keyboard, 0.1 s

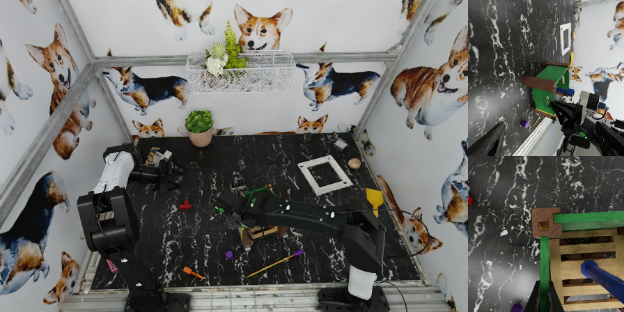R 5 775 386, -13 87 47, 97 2 24, 8. L -190 691 478, 85 50 17, 50 -87 4, 94. Camera 891, -1 76 64, 100 1 0

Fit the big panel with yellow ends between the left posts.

R> w1 x8
